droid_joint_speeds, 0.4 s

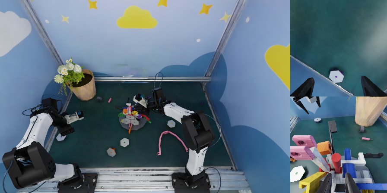R joints 24 107 71 -6 -51 -33, 371 4 166, 12 90 -42, 99 -14 -2, 20. L joints 22 79 61 -57 6 80, 269 393 135, 28 -1 -96, -83 -51 -24, 78. Camera -122 -54 889, 63 0 -77, 0 -100 0

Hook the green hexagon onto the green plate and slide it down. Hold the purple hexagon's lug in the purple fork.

[0.01, -0.48, 0.13, -1.19, 0.43, -0.08, 0.80, 0.00, 0.47, 0.12, 0.07, -0.61, 0.37, 0.17]
